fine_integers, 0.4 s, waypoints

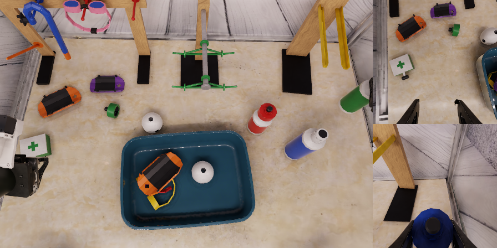R 476 -497 195, 90 -4 -44, -5 -100 -3, 46. L 253 328 225, 54 -4 -84, -8 -100 0, 51. Camera 154 -4 754, 34 1 -94, 2 -100 0
47605,-49701,19453,26558,-923,16620,4646,25258,32836,22490,29922,-1280,8793,5085

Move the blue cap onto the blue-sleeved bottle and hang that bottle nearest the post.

45895,-46020,24727,26529,1158,17715,3123,25237,32814,22506,29909,-1285,8801,5113
